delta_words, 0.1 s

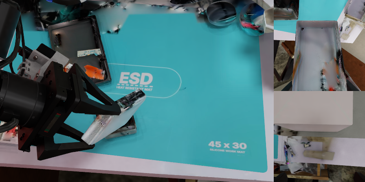R 365 387 257, 1 89 46, 100 2 -6, 92. L -113 558 244, 74 67 -3, 62 -68 39, 64. Camera 703, -10 88 46, 99 11 0

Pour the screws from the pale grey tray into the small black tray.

R right 0 L right 0 tipaway 0 close 11
